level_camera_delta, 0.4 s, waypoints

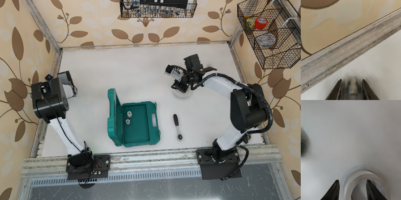R 134 815 551, -44 82 35, 47 -11 87, 39. L -516 902 557, -67 64 38, 50 1 87, 31. Camera 917, 0 87 49, 100 0 0

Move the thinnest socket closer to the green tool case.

R644497601497528469501 L500500500500500500499
